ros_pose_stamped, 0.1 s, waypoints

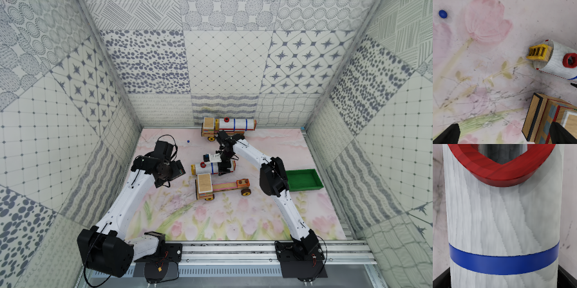R 412 37 35, -4 34 -94, 99 12 0, 87. L 275 252 188, 37 -6 -93, 41 -89 22, 86. Camera -112 59 894, 63 -1 -78, -1 -100 0
right_pose: {position: {x: 0.4119, y: 0.0375, z: 0.0352}, orientation: {x: -0.655, y: -0.736, z: -0.115, w: 0.127}}
right_gripper: {position: 0.0867}
left_pose: {position: {x: 0.2753, y: 0.2517, z: 0.1883}, orientation: {x: 0.955, y: 0.227, z: 0.175, w: 0.073}}
left_gripper: {position: 0.0862}

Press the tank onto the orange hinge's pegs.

right_pose: {position: {x: 0.4112, y: 0.0383, z: 0.0354}, orientation: {x: -0.655, y: -0.736, z: -0.118, w: 0.128}}
right_gripper: {position: 0.0455}
left_pose: {position: {x: 0.2758, y: 0.2514, z: 0.1885}, orientation: {x: 0.956, y: 0.225, z: 0.176, w: 0.072}}
left_gripper: {position: 0.0874}
